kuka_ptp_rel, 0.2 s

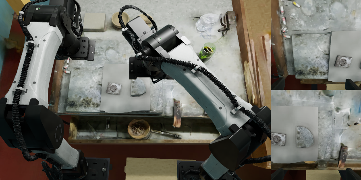R joints 39 105 104 -79 8 37, 306 -12 208, 22 0 -97, 2 -100 0, 87. L joints 1 102 100 -78 0 1, 363 232 202, 17 -1 -99, -1 -100 1, 86. Camera 20 26 804, 35 2 -94, 3 -100 0

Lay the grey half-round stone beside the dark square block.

R: PTP_REL {A1 0.00, A2 -0.03, A3 0.15, A4 -0.03, A5 0.04, A6 -0.03}
R: GRIP(87.3)
L: PTP_REL {A1 0.03, A2 -0.15, A3 -0.05, A4 -0.04, A5 0.00, A6 0.04}
L: GRIP(86.0)
